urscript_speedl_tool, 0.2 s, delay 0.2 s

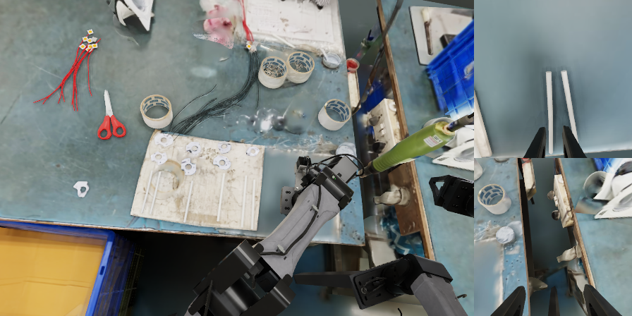R 539 540 187, 15 76 63, 97 -1 -22, 60. L 239 716 169, 5 99 9, 99 -4 -10, 19. Camera 755, 11 92 39, 99 -12 0

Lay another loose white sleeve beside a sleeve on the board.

speedl(in_tool([0.000, 0.000, 0.000, 0.00, 0.00, 0.00]), a=5) # right
rq_move(88) # right
speedl(in_tool([-0.012, -0.007, 0.048, 0.07, -0.07, -0.01]), a=5) # left
rq_move(206) # left
